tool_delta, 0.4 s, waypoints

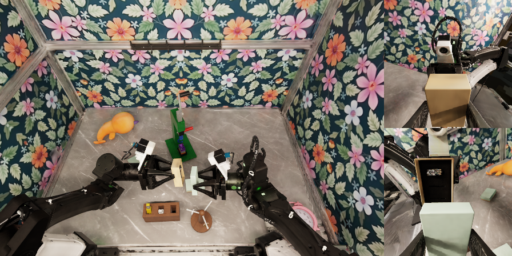R 14 642 310, -99 13 9, 13 38 92, 52. L -68 599 322, 99 -12 -5, -9 -37 -93, 46. Camera 885, -1 77 64, 100 1 0

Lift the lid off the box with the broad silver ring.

R493492499505499499498 L501498500501501500497
